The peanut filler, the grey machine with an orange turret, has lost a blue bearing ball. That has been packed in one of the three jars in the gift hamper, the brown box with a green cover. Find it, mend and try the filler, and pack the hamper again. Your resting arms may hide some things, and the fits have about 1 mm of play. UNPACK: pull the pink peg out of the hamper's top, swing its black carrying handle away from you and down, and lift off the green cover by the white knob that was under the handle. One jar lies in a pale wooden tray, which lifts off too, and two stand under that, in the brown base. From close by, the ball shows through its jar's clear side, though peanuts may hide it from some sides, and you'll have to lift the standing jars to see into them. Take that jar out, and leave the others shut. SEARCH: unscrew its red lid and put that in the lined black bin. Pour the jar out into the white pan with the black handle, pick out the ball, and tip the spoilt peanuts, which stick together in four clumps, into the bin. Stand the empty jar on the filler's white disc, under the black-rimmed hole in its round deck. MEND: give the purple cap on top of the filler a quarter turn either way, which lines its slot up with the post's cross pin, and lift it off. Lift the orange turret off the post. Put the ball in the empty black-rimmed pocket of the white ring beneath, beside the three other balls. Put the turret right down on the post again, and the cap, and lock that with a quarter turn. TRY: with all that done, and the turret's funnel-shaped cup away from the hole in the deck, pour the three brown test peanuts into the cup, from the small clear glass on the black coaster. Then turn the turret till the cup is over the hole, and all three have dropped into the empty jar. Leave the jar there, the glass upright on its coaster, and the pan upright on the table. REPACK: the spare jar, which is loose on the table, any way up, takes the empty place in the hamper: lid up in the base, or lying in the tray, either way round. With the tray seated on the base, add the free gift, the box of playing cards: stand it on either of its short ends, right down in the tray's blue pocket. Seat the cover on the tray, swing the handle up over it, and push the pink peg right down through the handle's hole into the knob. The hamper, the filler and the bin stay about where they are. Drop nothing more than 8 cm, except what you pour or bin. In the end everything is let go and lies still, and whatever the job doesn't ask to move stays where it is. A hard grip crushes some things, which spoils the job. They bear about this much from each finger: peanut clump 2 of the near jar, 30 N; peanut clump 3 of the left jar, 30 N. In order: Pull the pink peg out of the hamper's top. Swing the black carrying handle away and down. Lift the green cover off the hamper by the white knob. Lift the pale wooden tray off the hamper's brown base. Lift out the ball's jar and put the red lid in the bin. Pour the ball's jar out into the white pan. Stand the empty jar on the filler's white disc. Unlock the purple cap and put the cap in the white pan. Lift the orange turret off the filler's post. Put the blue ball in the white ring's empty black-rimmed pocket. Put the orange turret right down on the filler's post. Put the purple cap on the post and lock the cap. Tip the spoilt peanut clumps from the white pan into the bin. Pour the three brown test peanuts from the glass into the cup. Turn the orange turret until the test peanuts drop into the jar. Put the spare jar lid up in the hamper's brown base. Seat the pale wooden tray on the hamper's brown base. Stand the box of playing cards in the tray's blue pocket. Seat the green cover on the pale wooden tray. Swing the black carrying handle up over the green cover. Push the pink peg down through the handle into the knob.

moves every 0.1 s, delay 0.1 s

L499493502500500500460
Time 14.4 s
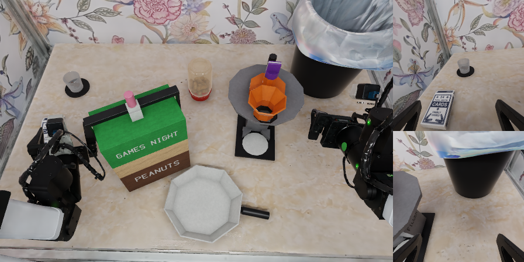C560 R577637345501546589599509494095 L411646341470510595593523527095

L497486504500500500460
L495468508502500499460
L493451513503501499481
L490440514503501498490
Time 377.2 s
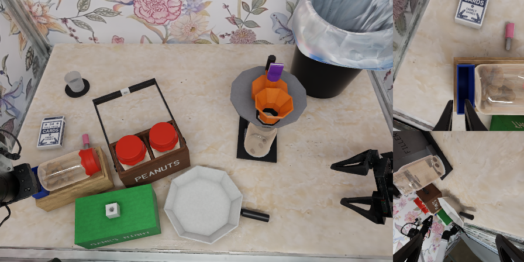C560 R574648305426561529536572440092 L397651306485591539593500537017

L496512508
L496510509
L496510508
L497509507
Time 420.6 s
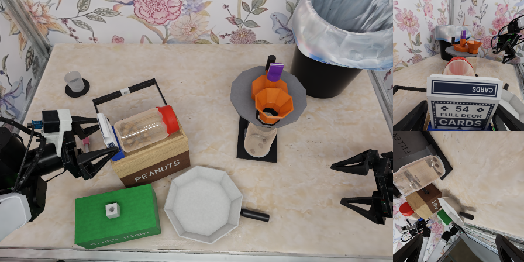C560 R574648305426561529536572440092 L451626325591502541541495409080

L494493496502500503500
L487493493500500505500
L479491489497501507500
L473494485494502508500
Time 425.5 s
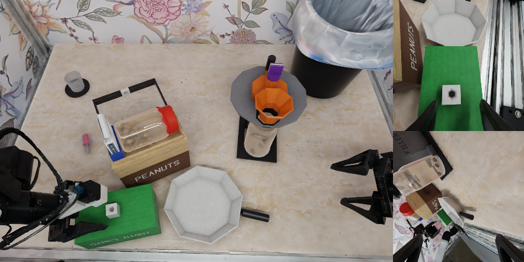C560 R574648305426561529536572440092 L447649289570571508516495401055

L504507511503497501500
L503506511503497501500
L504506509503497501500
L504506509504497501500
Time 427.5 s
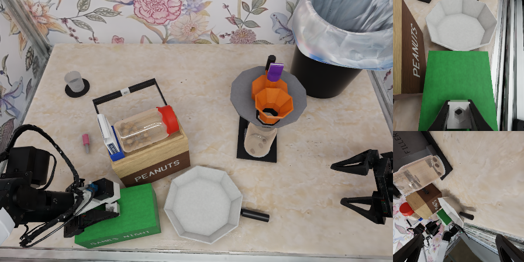C560 R574648305426561529536572440092 L450652293569571513519499402024

L499501500500500501491
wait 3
L499498500
L499496501
L499489501
L500482501
L501472501
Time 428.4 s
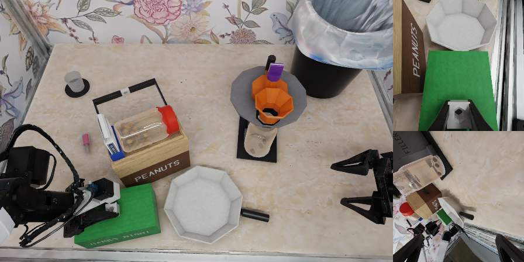C560 R574648305426561529536572440092 L450652293569572513520499402024

L503465500
L504459499
L506456496498500497490
L510448493497501497490
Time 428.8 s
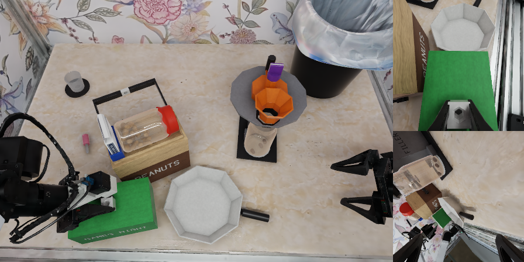C560 R574648305426561529536572440092 L450643294567573514519501402024

L514441490497501497490
L520434487497501497490
L523432484496499497490
L526431485495495497490
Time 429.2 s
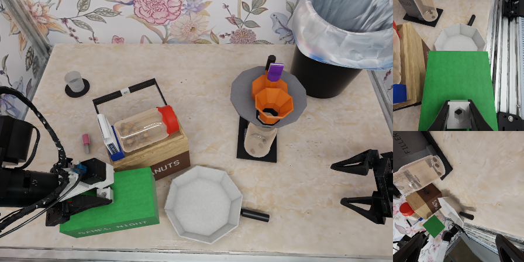C560 R574648305426561529536572440092 L455625293568572513515504401024

L525432488495491497490
L520434499496484496490
L514437509497478495490
L507443525498474494490
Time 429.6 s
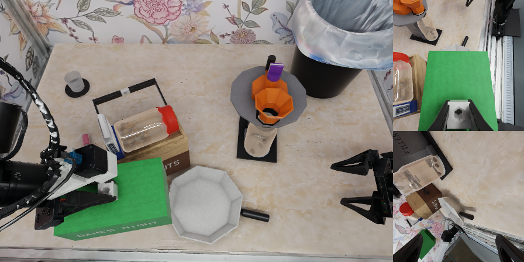C560 R574648305426561529536572440092 L463603288569570516518505402024

L502449539498472494490
L499460548499476495490
L499469550500482497490
L498474550502487498490
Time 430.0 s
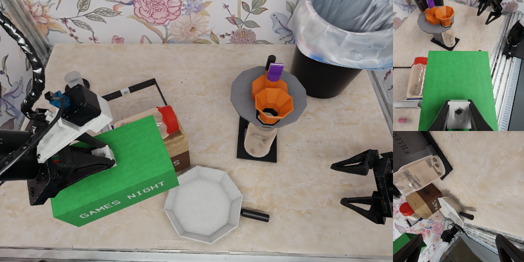C560 R574648305426561529536572440092 L464588299565569531542501409024

L499481536503492498490
L500482533503497498490
L501484535503500498490
L502483545502502499490
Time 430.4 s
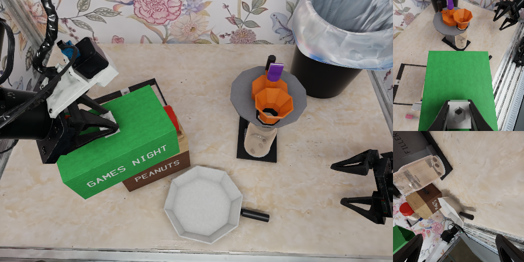C560 R574648305426561529536572440092 L464585311562571535549500413024

L505491546501505499490
L506495539500508499490
L506496529501508499490
L505496521502508498490
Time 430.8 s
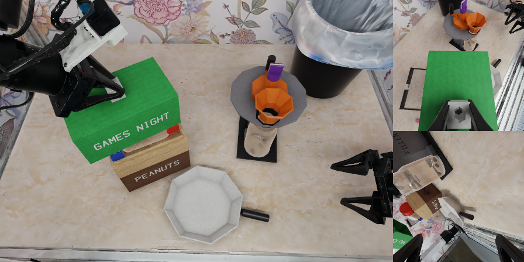C560 R574648305426561529536572440092 L465586326561573531547499412024

L505498515502508498490
L504499513502507497490
L504497510502506497490
L504498508503504497490
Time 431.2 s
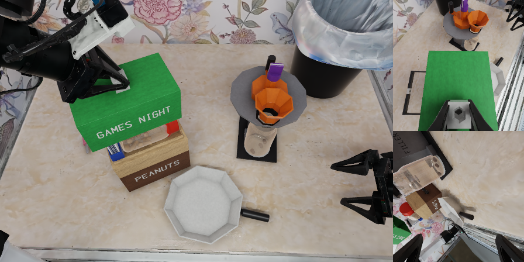C560 R574648305426561529536572440092 L465588330561575527543498410024

L504497506503504496490
L504499506503503496490
L504500507503503496490
L504500507504503496490
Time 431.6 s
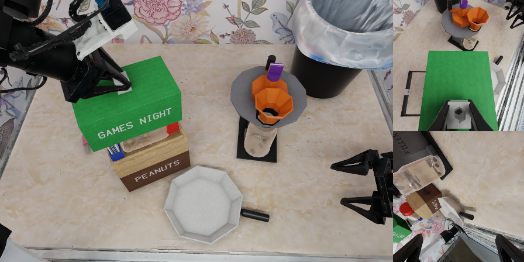C560 R574648305426561529536572440092 L466590331561575525542496409024

L503498506506503496490
L503494505506502496490
L503488503507502495490
L503484502508502495490
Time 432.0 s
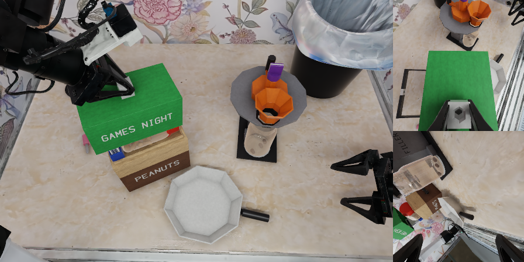C560 R574648305426561529536572440092 L466594332560576523541494409024

L502484502507502495490
L502486501506502496490
L503486501506502496490
L503487501506502496490
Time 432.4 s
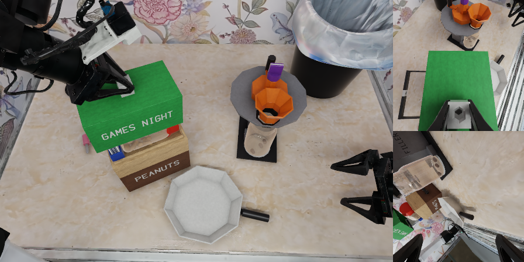C560 R574648305426561529536572440092 L466593332562575524541496409024

L502489501505502497490
L501492500503501498490
L501497501
hold
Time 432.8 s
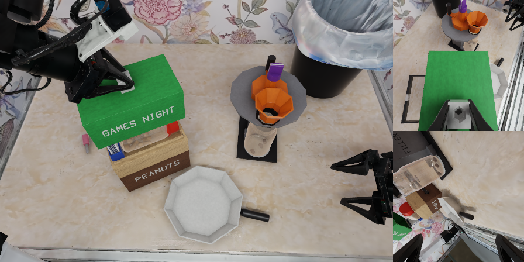C560 R574648305426561529536572440092 L467591332564572526540498408024

hold
hold
hold
hold
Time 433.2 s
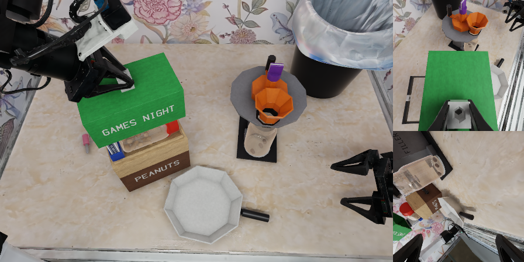C560 R574648305426561529536572440092 L467590332564572527539499408024

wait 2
L500502500
L500503500
L500507500
L501511500
L501520500
L501525499
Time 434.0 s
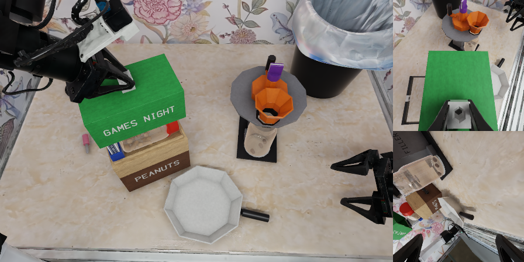C560 R574648305426561529536572440092 L467592333564572526539498408024

L500528499
L500526501
L501521502503499500490
L501516503504499500490
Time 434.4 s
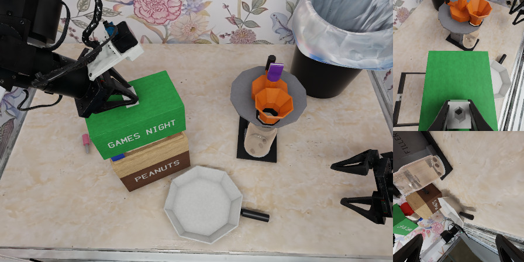C560 R574648305426561529536572440092 L466602332564573524540496408024

L501513503504499500490
L500512502
L500511501
L499511501
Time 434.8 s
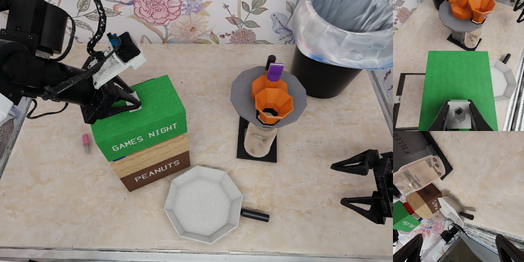C560 R574648305426561529536572440092 L467607332564572527540498408024

L499508500
L500508500
L500508500
L500508499
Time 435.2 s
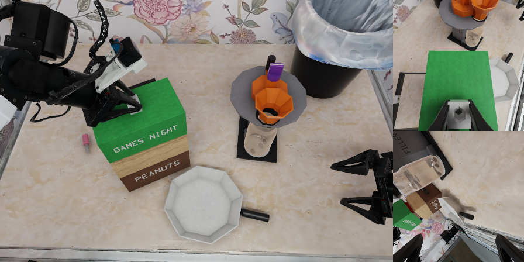C560 R574648305426561529536572440092 L466609333564572527540499408024

L500506499
L500504499
L500502499
L500502499
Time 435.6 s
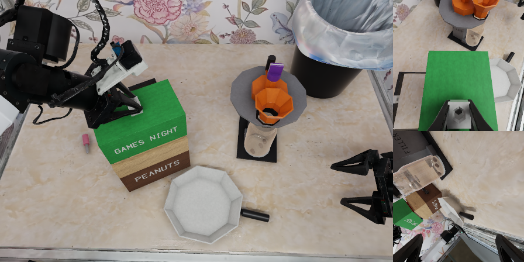C560 R574648305426561529536572440092 L466610333564572527540499408024

L500502499
L500502499
hold
hold
hold
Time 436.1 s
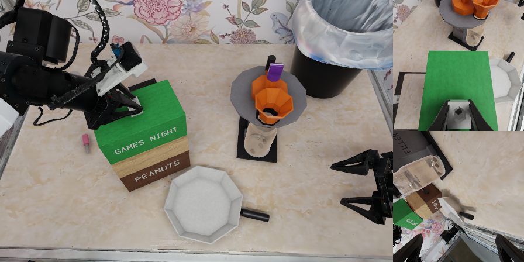C560 R574648305426561529536572440092 L466610332564572528540500408024

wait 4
L501501499
hold
L501502498
L502503499499501499490
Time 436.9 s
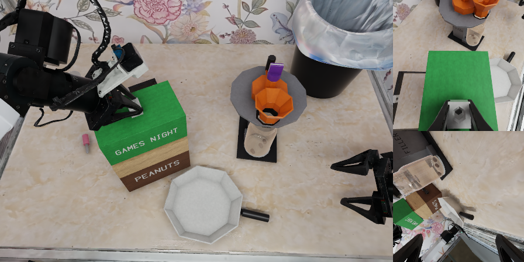C560 R574648305426561529536572440092 L467611332564572528541499409024

L501505499
L501506499
L501507500
L501507501
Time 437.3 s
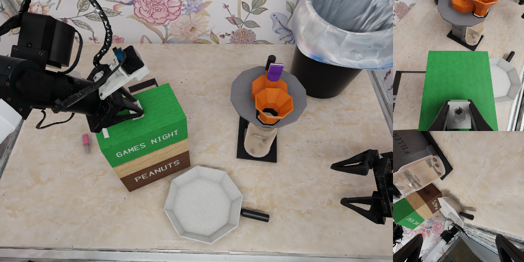C560 R574648305426561529536572440092 L467612332564572527540499409024

L500506501
L500506502
L500506502
L501506502
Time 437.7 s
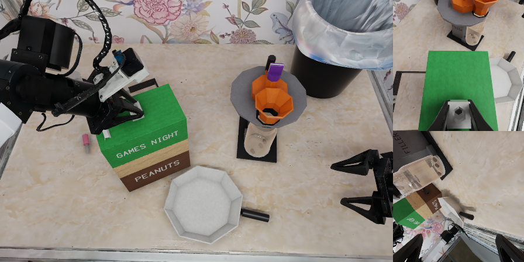C560 R574648305426561529536572440092 L467613332564572528540499408024

L501506502
L501506502
L501506502
L501506502
L502506502
L501506502
L501505502
